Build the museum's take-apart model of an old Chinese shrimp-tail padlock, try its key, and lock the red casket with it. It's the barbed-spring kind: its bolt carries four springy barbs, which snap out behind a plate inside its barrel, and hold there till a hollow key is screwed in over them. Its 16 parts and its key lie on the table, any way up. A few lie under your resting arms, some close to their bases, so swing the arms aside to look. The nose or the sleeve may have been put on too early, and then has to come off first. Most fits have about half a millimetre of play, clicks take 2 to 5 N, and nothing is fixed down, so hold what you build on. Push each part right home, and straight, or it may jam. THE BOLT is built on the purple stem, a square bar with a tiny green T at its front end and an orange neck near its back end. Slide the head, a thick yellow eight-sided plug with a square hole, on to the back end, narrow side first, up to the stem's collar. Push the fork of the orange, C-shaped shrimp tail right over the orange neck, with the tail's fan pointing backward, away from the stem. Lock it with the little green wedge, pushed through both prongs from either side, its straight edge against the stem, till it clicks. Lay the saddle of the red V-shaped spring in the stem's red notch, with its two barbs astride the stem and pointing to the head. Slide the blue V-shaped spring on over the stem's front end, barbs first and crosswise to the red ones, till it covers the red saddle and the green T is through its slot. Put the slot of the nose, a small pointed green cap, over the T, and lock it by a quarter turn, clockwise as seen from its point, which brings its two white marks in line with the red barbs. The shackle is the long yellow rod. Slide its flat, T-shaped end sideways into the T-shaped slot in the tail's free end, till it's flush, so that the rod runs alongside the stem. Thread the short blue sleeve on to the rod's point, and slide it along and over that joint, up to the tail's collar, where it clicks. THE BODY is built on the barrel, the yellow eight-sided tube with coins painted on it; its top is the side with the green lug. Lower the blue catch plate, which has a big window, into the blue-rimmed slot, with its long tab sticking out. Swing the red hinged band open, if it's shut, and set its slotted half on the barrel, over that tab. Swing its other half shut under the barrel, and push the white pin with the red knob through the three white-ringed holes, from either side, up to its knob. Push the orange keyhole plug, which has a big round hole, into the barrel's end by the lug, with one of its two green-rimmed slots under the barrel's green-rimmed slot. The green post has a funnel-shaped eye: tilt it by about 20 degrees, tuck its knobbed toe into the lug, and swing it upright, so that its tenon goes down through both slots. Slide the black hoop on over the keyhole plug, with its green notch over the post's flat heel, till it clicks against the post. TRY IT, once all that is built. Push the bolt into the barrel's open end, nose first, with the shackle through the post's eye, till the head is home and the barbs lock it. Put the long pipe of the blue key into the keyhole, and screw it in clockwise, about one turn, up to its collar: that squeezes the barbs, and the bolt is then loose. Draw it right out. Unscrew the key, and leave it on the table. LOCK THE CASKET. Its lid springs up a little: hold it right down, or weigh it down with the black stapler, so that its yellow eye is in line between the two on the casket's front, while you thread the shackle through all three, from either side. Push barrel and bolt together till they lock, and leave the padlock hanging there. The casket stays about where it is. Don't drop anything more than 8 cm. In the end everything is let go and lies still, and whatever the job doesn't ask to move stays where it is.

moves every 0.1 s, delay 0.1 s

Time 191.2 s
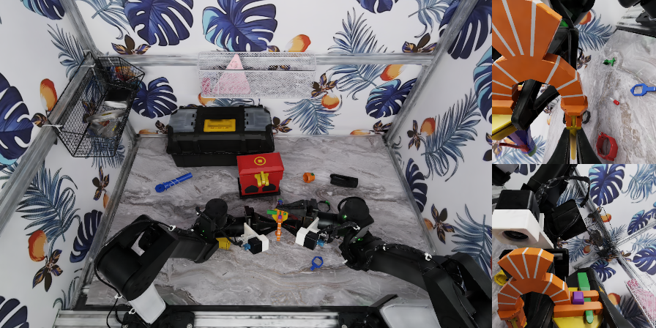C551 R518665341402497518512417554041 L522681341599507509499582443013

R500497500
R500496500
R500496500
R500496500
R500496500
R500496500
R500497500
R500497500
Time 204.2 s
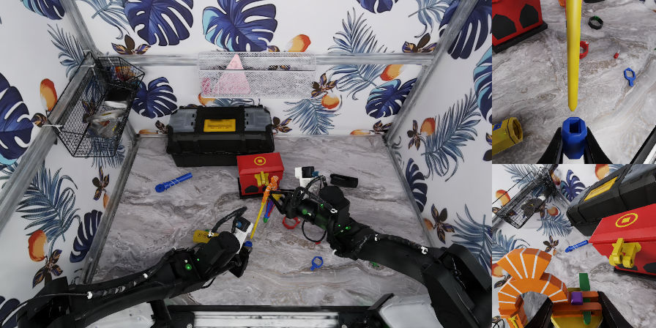C551 R518672363424519562558563552041 L499696330554565553578485439020

hold
hold
hold
hold
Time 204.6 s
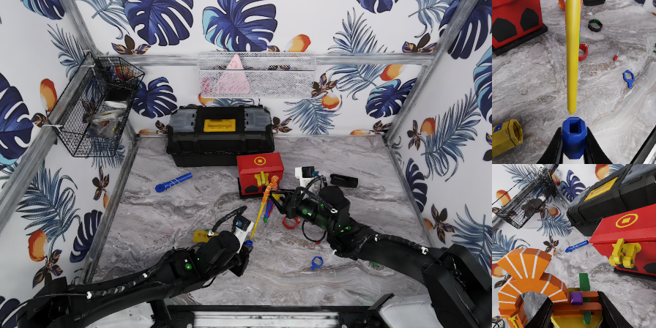C551 R518672363424519562558563552041 L499695331555564554578485439020

L500501501
L501501503500500501490
L501500505
L502500506500501502490
L501502504
L500503503
L499505500
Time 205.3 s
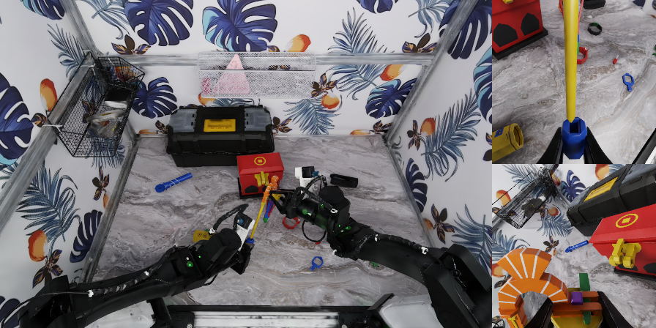C551 R518672363424519562558563552041 L500693332554564554578485439020

L499505500
L500505500
L500505500
L500504499
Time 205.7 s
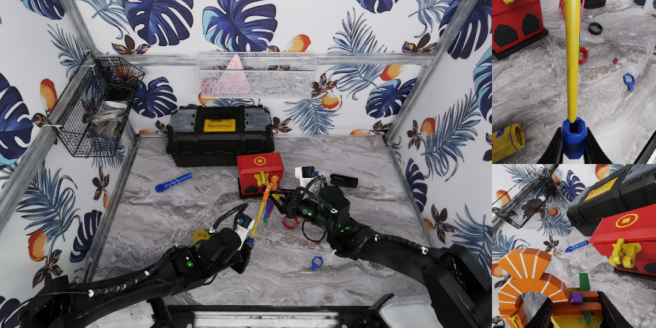C551 R518672363424519562558563552041 L500694332554564554578486439020

L500503499
hold
hold
hold
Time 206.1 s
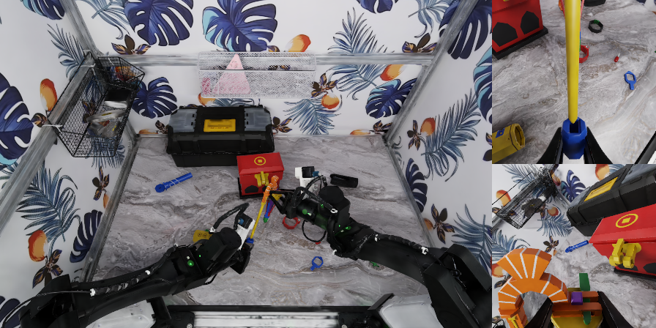C551 R518672363424519562558563552041 L500694332554565554578486439020

L500500500
L500499501
L500498502
L501497502
L501496502
L501497501
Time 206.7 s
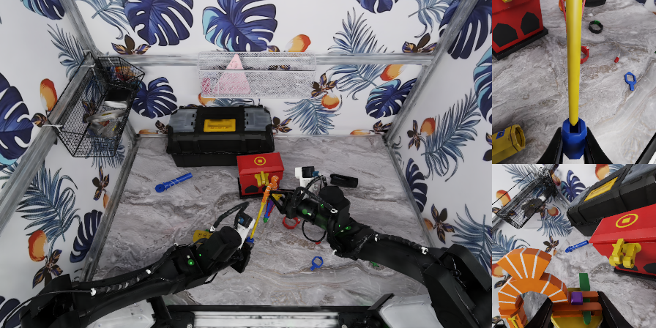C551 R518672363424519562558563552041 L500694333554565554578486439020

L500497501
L500498501
L499498501
L499499501
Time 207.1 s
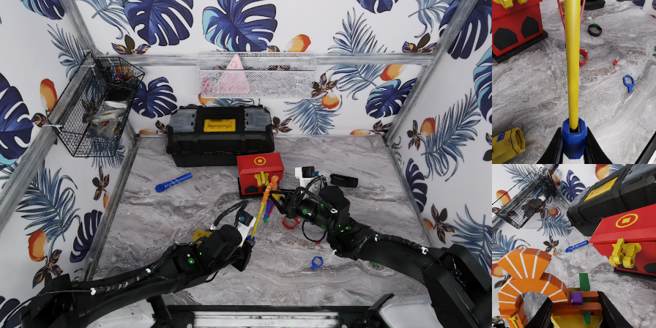C551 R518672363424519562558563552041 L501693333555564554578486438020

hold
hold
hold
hold
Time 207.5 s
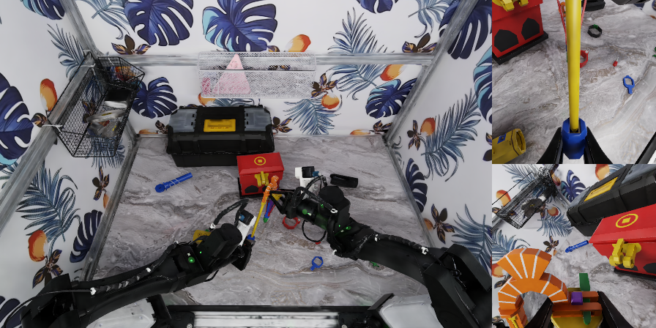C551 R518672363424519562558563552041 L501692334554564554578486438020

hold
hold
hold
L501499501
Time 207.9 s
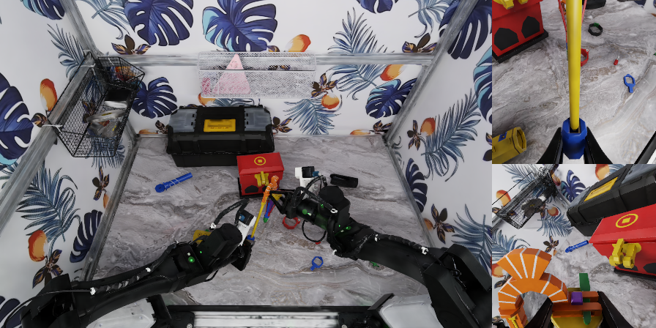C551 R518672363424519562558563552041 L501692334554565554578486439020

L501498501501500499490
L502496502
L502496502502499499490
L502495502
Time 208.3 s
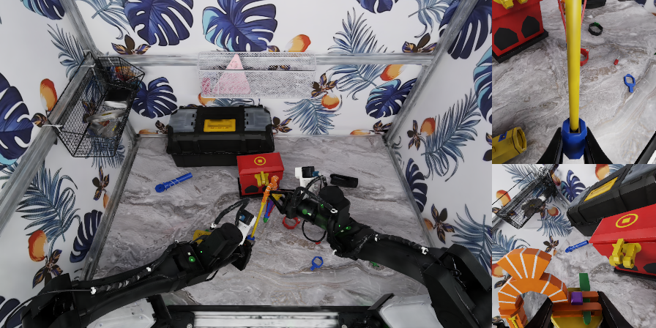C551 R518672363424519562558563552041 L501692334554565554578487438020

L503494502
L503495502
L502497501
hold
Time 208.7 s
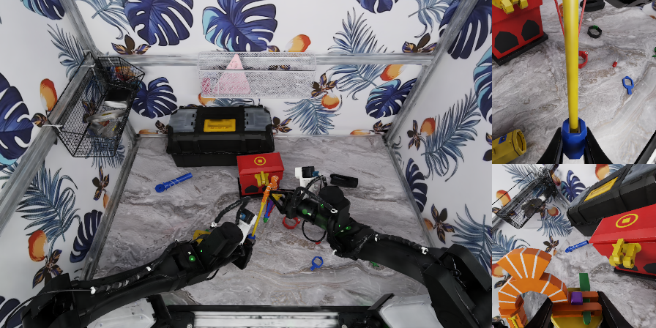C551 R518672363424519562558563552041 L501691334554564554578486438020

hold
L502495504
L502491507
L503487509
L503487509500499500490
L502489509
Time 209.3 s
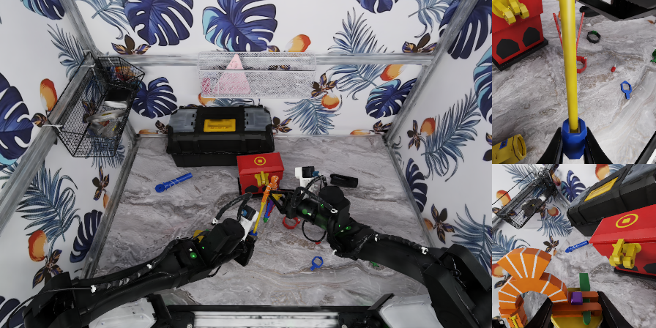C551 R518672363424519562558563552041 L503688336555563555578486439020

L502491507
L502491507
L503491506499500500490
L503491506
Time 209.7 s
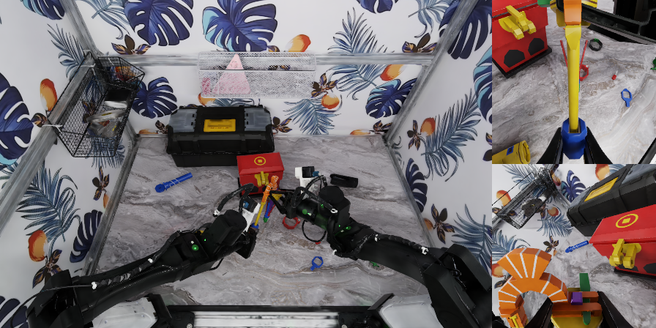C551 R518672363424519562558563552041 L504684339553563556579486440020

L503491506
L503492507
L503492506
L503494505
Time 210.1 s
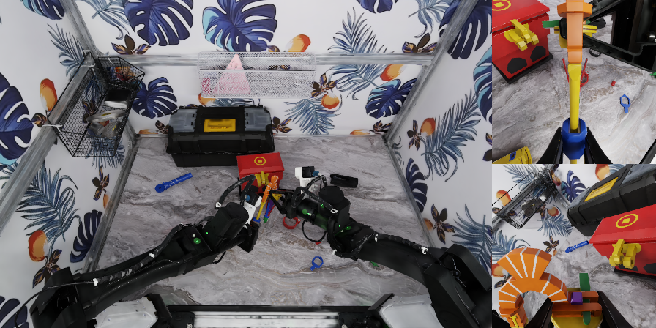C551 R518672363424519562558563552041 L505680342553563557579486441020

L503494504
L503494504
L503494505
L503493505
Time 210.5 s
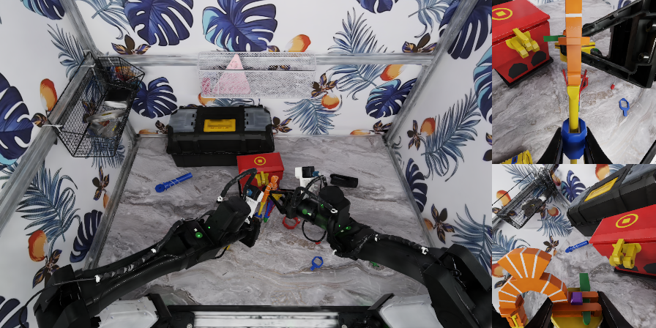C551 R518672363424519562558563552041 L506677344553563557579486441020

L502493505
L503493505
L503493505
L503494505
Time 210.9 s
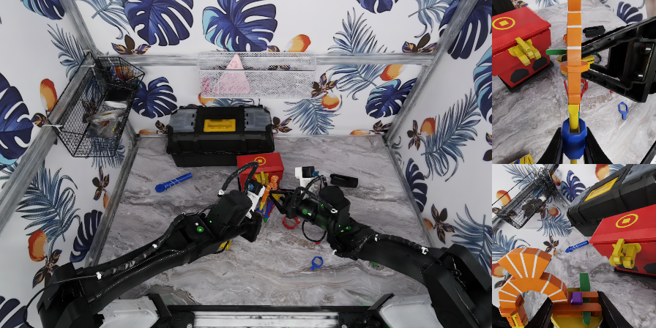C551 R518672363424519562558563552041 L507674346553563557580486441020

L503494505
L503493505
L503493505
L502496503
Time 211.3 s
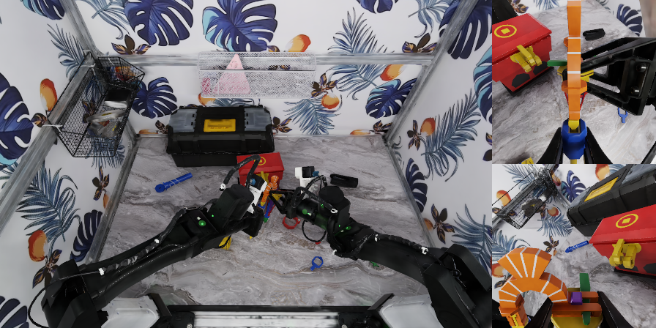C551 R518672363424519562558563552041 L508672348553563557580486441020

L501498501
hold
hold
hold
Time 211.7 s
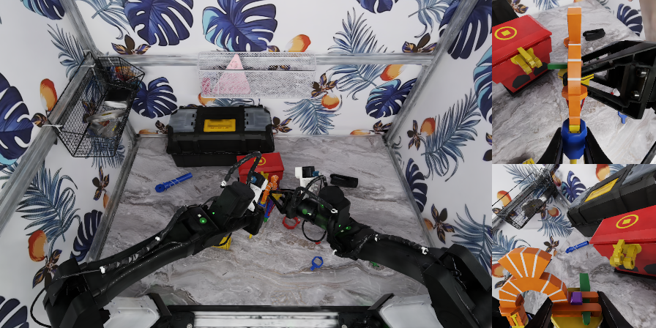C551 R518671363424519562558563552041 L508671349553564556579486441020

hold
L502498501498502500490
L502496502496503500490
L502496502497503500490
L501497501498502500490
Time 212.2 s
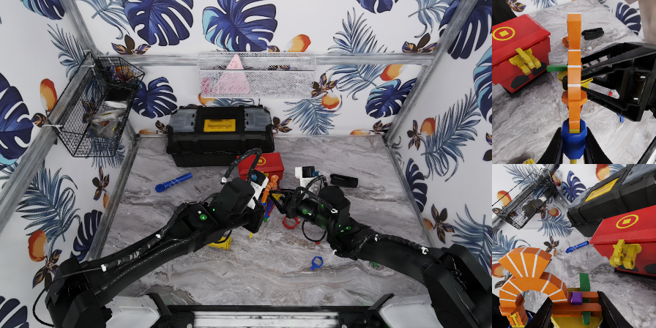C551 R518671363424519562558563552041 L509670350554565554579485440020

L501500499
L501499500
L501498501
L501498501
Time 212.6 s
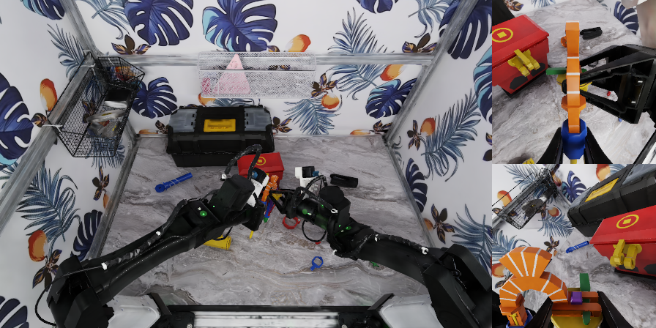C551 R518671363424519562558563552041 L509670350554566553578484439020

L501498501
hold
hold
hold
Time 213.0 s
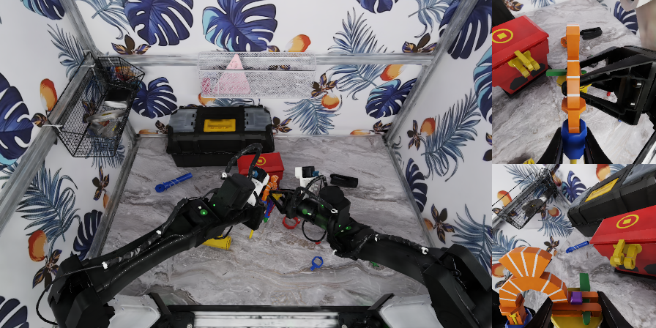C551 R518671363424519562558563552041 L509669350554566552578484439020

hold
R499503499 L501497502501500499490
R499504499 L502494503501500498490
R499505498499499499490 L503492504502500497490
R499506498 L503490505502500497490
R499507497498499499490 L504488507503500497490
R499509497498499498490 L505485508503500496490
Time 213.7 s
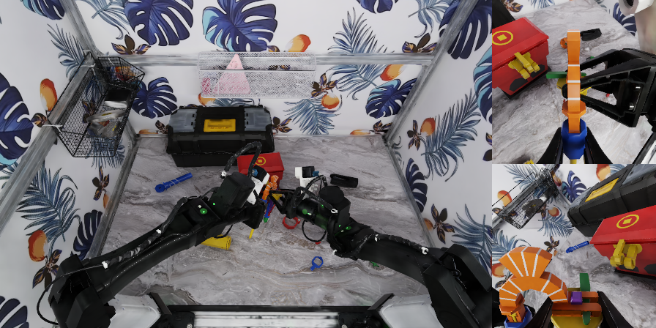C551 R518671363424519562558563552041 L509669351555565552578484439020

R499510497497499498490 L506484509504500496490
R498511496497498498490 L506482510504500496490
R498512495497498497490 L506481509505500496490
R498513495497498497490 L506481509505500496490
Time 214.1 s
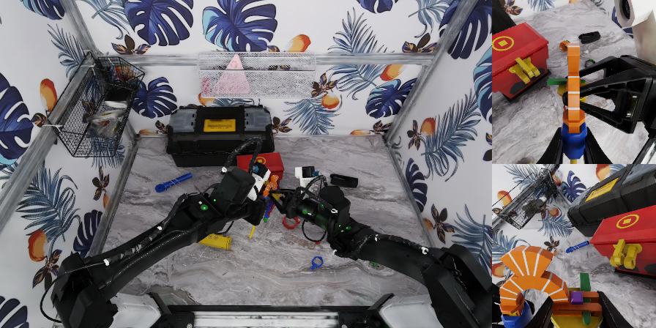C551 R518671363424519562558563552041 L510667353556565552577483439020

R498514494496498497490 L505482508505499496490
R498516494496498496490 L505482509505499496490
R498517494496497496490 L506480510506499495490
R498518493495497496490 L506478511507499494490
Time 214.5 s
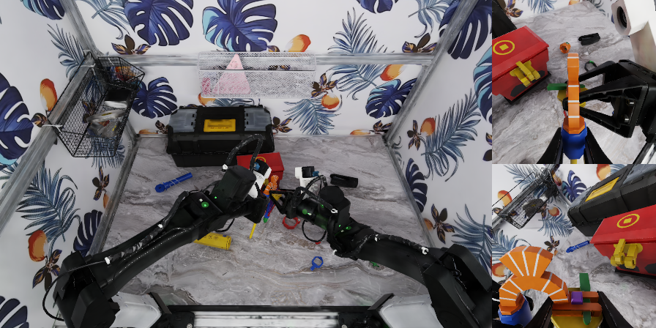C551 R518671363423519562557563552041 L511666353555565552577483439020

R497518493495497496490 L506478510507499494490
R497518493495497496490 L506478510507499494490
R497518493496497496490 L506478510507499494490
R497518493496497496490 L506478510507499494490
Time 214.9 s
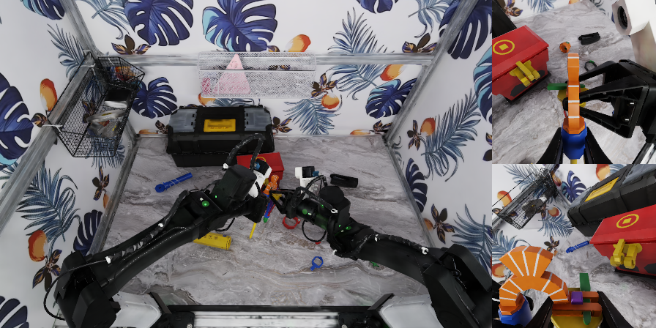C551 R518671363424519562558563552041 L511666353555565552577483439020

R497518492496497496490 L506478510507499494490
R497518493496497496490 L506478510507499494490
R498518493496497496490 L506478509507499493490
R498517493496497496490 L507478509507499493490
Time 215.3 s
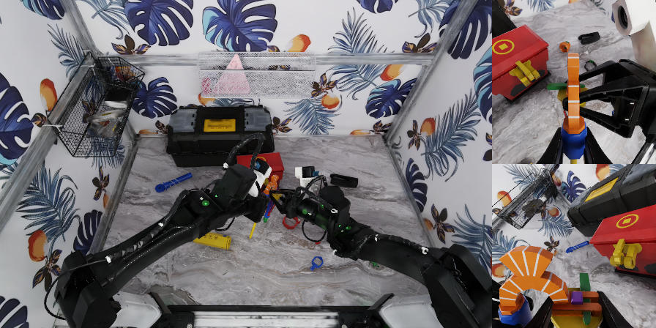C551 R518671363424519562558563552041 L511666353555566551577483439020

R498517493496497496490 L507479509507499493490
R498513495497498497490 L505483507506499495514
R499511496497498497490 L504487505504500496513
R499509496497498498490 L503490504503500497511
R501494503501501501490 L495513494497500504500
R502475510507503505490 L489539485490501511500
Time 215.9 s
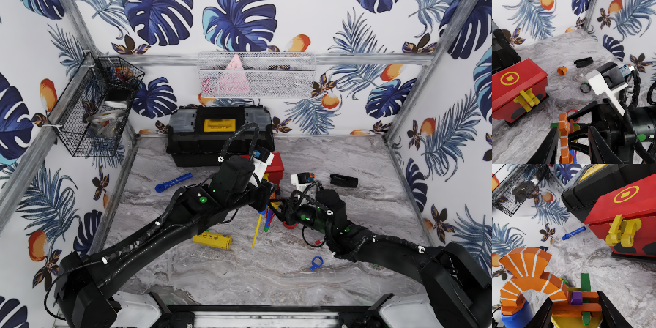C551 R517680360423529557559564549041 L514654358562552559575481437032

R502468513509504507490 L486548482487501513500
R502466514510505508490 L485550481486501514500
R502466514510505508490 L485550481486501514500
R502466514510505508490 L485550481486501514500
R502466514510505508490 L485550481486501514500
R502466514510505508490 L485550481486501514500
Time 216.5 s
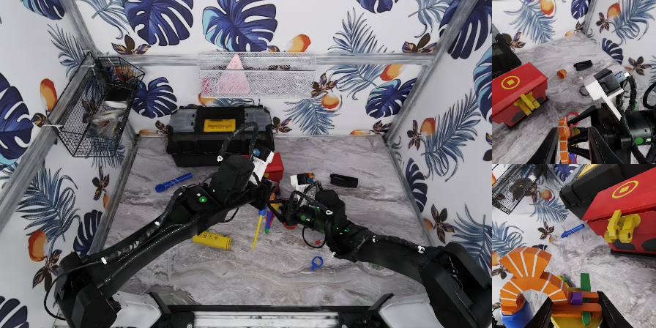C551 R517680359423529556560564549041 L515653358562552559575482437032

R501467513509504507490 L486547482486501513500
R501470511508504507490 L488538484488501511500
R500475508507502506490 L491525487491501508500
R501482505505502504490 L494516491494500506500
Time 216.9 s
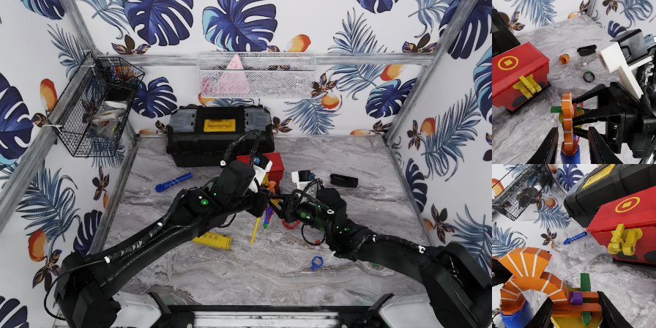C551 R517676361423523559558563551041 L512662356558561555577483438032

R501490502502501502490 L496511494496500504500
R501496501 L497507497498500502500
L499504499
R501503500
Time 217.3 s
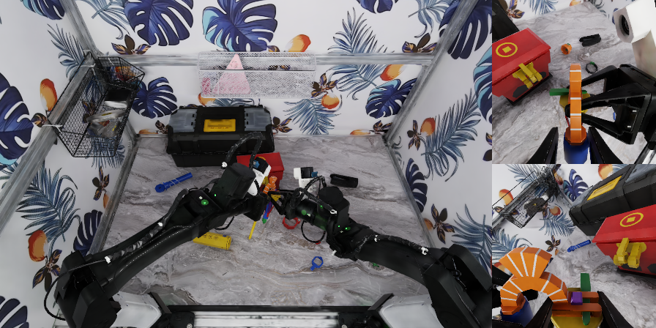C551 R517671362423519561557563553041 L510665354555565552577484439032

R501503500 L501498500
R501503500 L501497501
R500503500 L501497501
R500503500 L501498501
R500503499 L501498501
R500503499 L501498501
R500502500 L501498501
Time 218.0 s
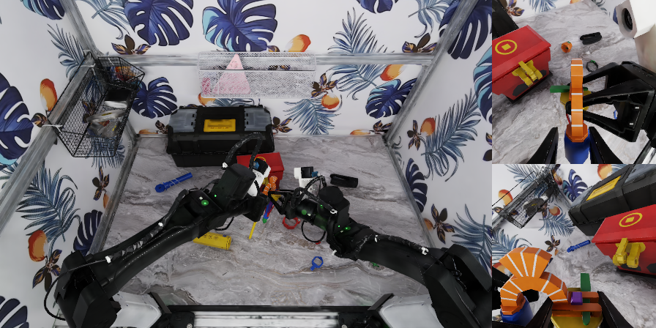C551 R517671362423519561557563552041 L510666354555566552578484439032

L501498501
L501498501
L501498501
L501498501
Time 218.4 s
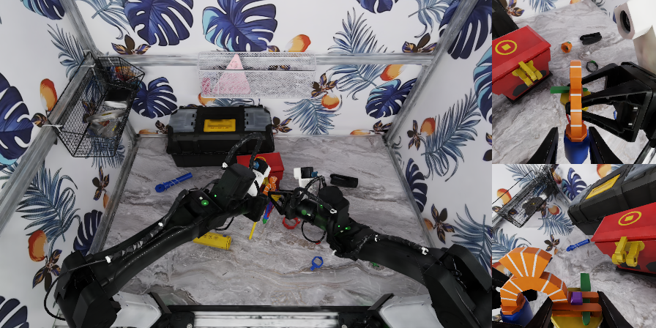C551 R517672362423520561557563552041 L510666354555566552578484439032

hold
hold
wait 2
R495523499498498483490 L485492488497499503500
R491545498496497465490 L470485475495499505500
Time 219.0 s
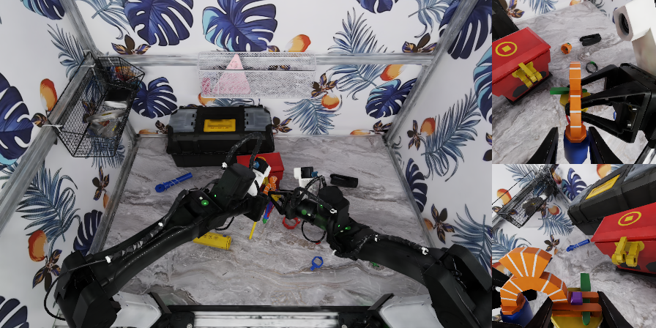C551 R517672363423520561558563552041 L510665354555565552577484439032

R484552493498492453490 L462467485496495504500
R481558484498488447490 L461452500498491501500
R486559475499484445490 L465450518501489499500
R492557471500481445490 L468460522500488500500
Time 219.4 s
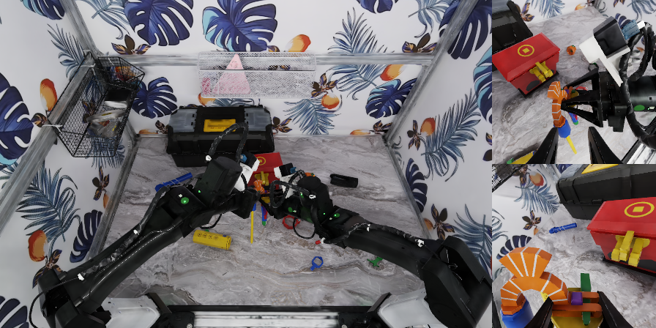C551 R510678363431546556572539557040 L501652352553564556580483443032

R499556468501478446490 L479483512497493502500
R504555466501476446490 L489498504496497503500
R509555463501473447490 L495510499495499504500
R512553462501472448490 L497511499495499504500
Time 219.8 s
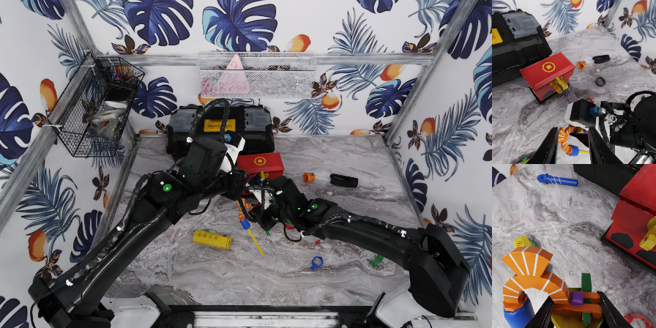C551 R504688356448572546569504573041 L495643357550561562584483449032

R515550462501471451490 L498509500496499503500
R517547463501471453490 L498508500496499502500
R519541467501472458490 L499505500
R519536471500474462490
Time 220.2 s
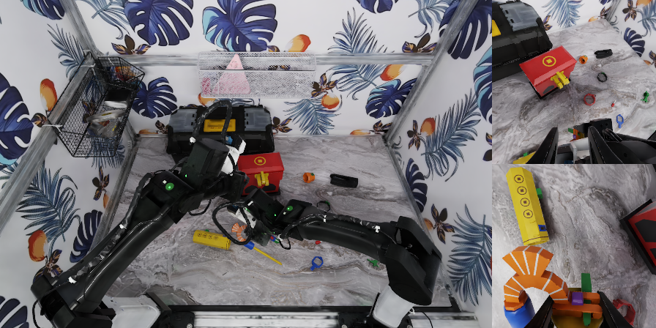C551 R503698347470588537543478588041 L495645357548565559585484450032

R516533476500478468490 L499498501
R512532480501480472490 L499497501
R510537483500485479490 L500498501
R511540486499489483490
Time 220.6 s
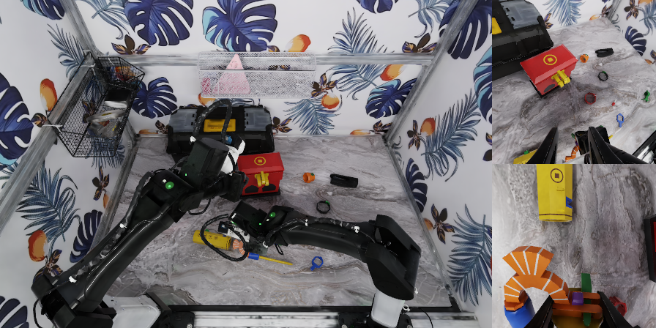C551 R503705341484593534518469593041 L495645357547565559585483450032

R515541488498493486490
R519543488497495487490
R519536487497496488490
R516528488497497489490
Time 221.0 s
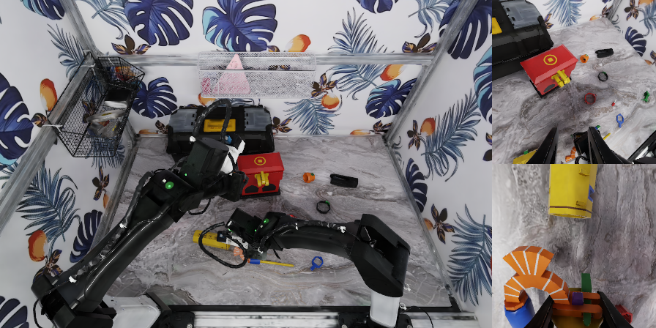C551 R503712340488594533511468594041 L494645357547565559585483451032

R514520489498497490490
R514518489498497491490
R515518489498497490490
R515518489498497490490
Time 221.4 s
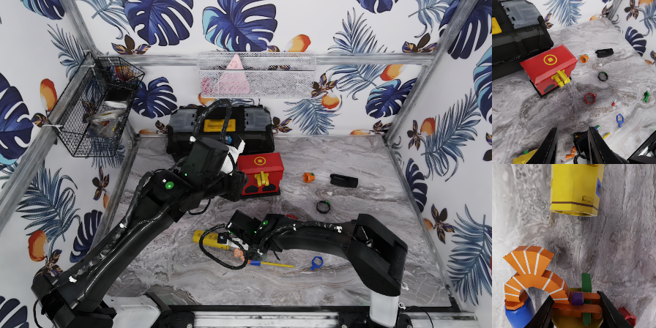C551 R503714340489594533511468594041 L495645357547565559585483451032

R514516489498497491490
R513512492498498493490
R509506496498499495490
R504501499
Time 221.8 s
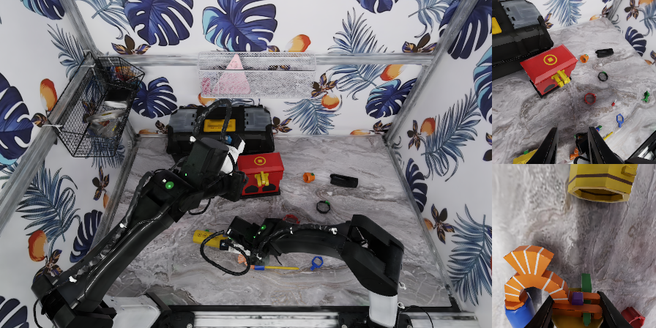C551 R506718338494595532506469595041 L495645357547565559585483451032

hold
R499498501
R498497502
R497497502
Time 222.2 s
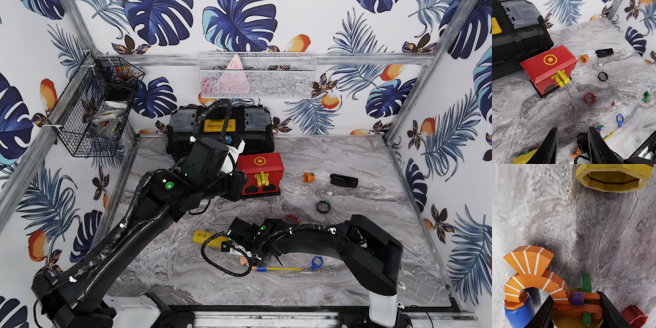C551 R508719337497595531505470595041 L495645357547565559585483451032

R497497502
R497497502
R498498502
R499499501
hold
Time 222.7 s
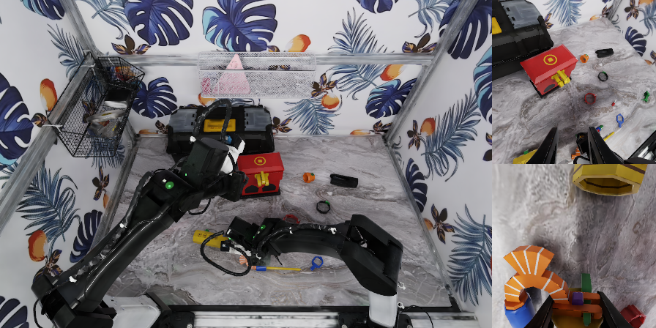C551 R507718337496595531505469595041 L495645357547565559585483451032

hold
R499502500
R499503500
R499505500
R499506500
R499506500
R500504500
R500503500
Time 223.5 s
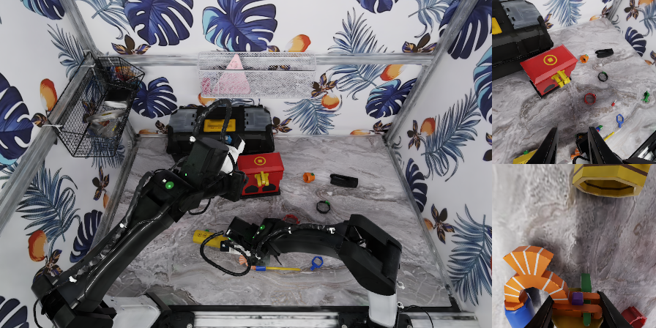C551 R507719338496595531505469595041 L495645357547565559585483451032

R501503500
R501503499
R501503499
R501504499
R502504499
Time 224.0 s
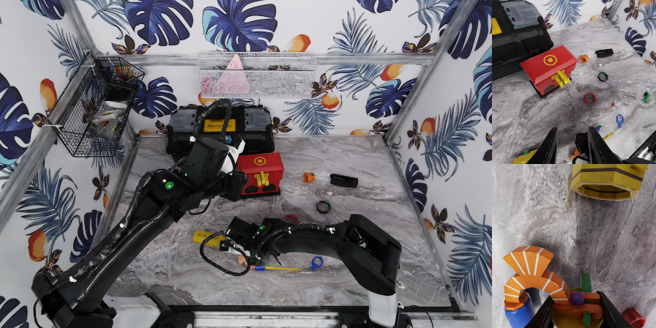C551 R506719338495595531505469595041 L495645357547565559585483451032

R503503499
R502502498
R502501498
R501501499
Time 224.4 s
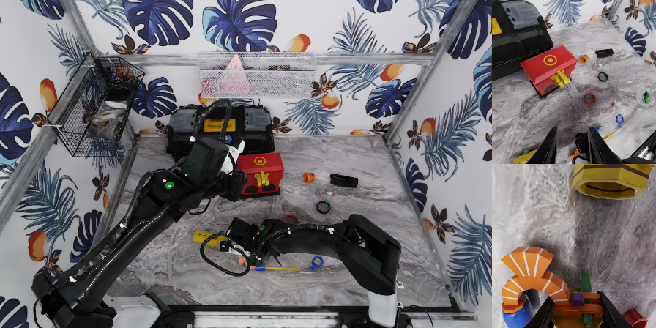C551 R506719338495595531505469595041 L495645357547565559585483451032

R502501499
R502501499
R501501499
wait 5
R501501499500500500514
R501500499500500500514
R501500500500500500513
R499499501
R498498501
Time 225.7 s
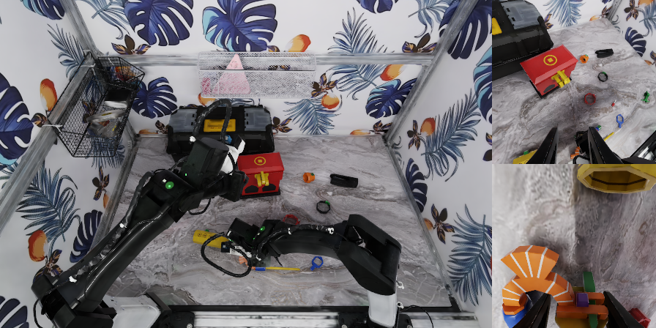C551 R507720337496595531505469595053 L495645357547565559585483451032

R498498501
R498498501
R498498501
R498498501
R498498501
R498498501
R498498501
R498498501
R498498501
R498498501
R498498501
R498498501
R499499501
R499498501
R499498501
R499498500
hold
R505488495499501499500 L495517501502511512523
R512477489498501496500 L491534501505522524523
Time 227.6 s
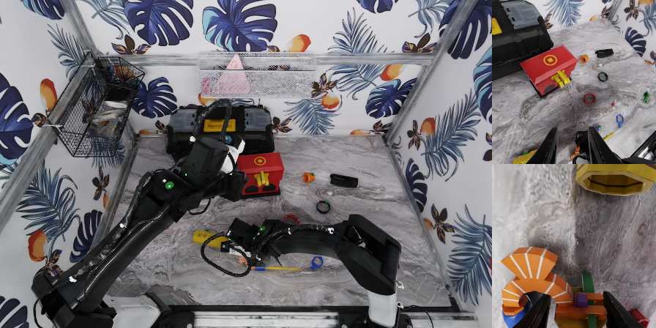C551 R507720337496595531505469595053 L495645357547565559585484450037

R519466490498503496500 L483554502503531533513
R524458492498505496500 L478568500501536537500
R529457497499507497500 L473572495498540536500
R533459503499509497500 L471572489496543534500
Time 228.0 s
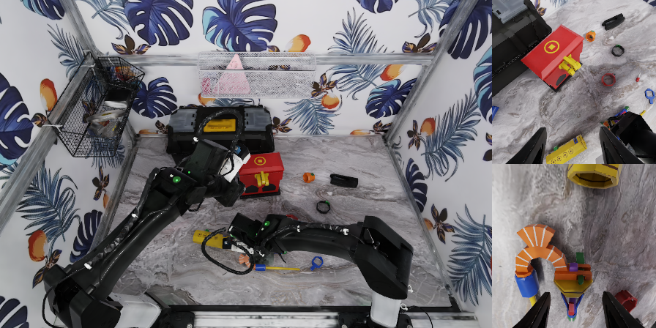C551 R509710336497595531506470595053 L490659360540576551572508431055

R539463507499511497500 L470569483494547530500
R543464511499513497500 L470567479492549527500
R543467510499513497500 L469565472490552522500
R541469507499512498500 L469562467488553518500
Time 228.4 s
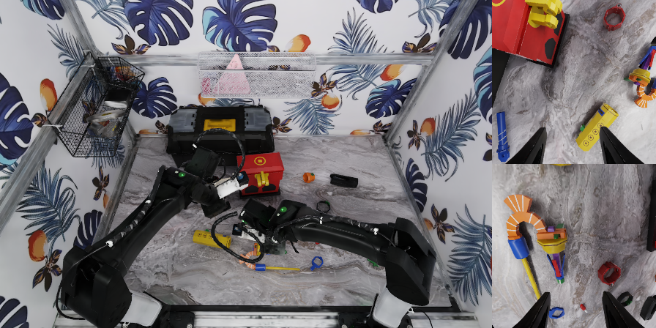C551 R518698339499595531515470594053 L480680359531589532535521409055

R537473505500511498500 L471556468488548511500
R535475504500510499500 L474551471489543506500
R530477504501509499500 L484551469488531502500
R528478504501509500500 L494553467487521501500
